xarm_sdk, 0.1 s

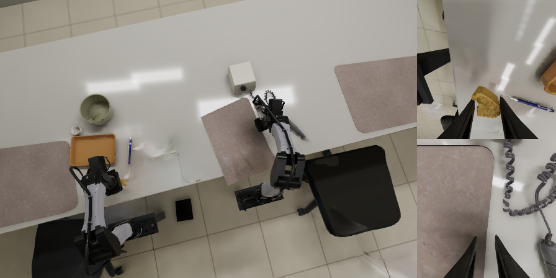R 350 -404 45, 31 4 -95, 18 -98 1, 27. L 221 328 65, -1 -1 -100, 99 13 -1, 38. Camera 74 -56 1243, 21 -6 -98, -25 -97 1
right.set_servo_cartesian([349.5, -403.8, 44.6, 179.2, -18.4, 10.4])
right.set_gripper_position(252)
left.set_servo_cartesian([221.4, 327.9, 65.0, -179.3, 0.6, 97.5])
left.set_gripper_position(348)

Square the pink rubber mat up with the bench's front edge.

right.set_servo_cartesian([431.6, -392.1, 44.5, 182.7, -31.0, 6.9])
right.set_gripper_position(246)
left.set_servo_cartesian([221.5, 327.9, 65.2, -179.4, 0.6, 97.5])
left.set_gripper_position(0)
